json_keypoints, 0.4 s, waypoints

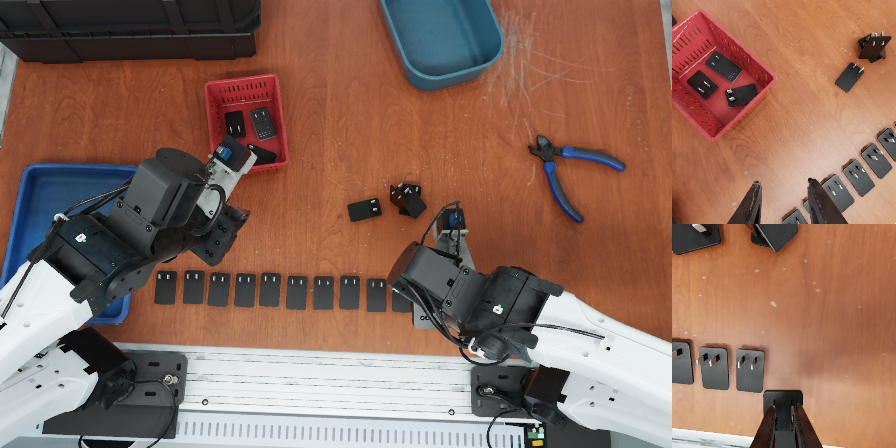R 129 -144 70, 26 7 -96, 7 -100 -5, 14. L 220 136 132, 47 -36 -81, -58 -81 2, 30. Camera 8 4 855, 26 -1 -96, 4 -100 2
{"right": {"points": [97.3, -152.2, 185.6, 127.5, -127.4, 70.9, 130.0, -161.3, 69.2]}, "left": {"points": [163.9, 179.5, 228.8, 205.5, 115.8, 132.6, 234.9, 156.8, 131.4]}}

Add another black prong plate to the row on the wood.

{"right": {"points": [100.4, -152.6, 161.5, 141.9, -140.9, 48.8, 141.9, -167.1, 49.1]}, "left": {"points": [164.6, 182.5, 229.5, 205.7, 123.3, 130.3, 234.7, 164.7, 130.5]}}
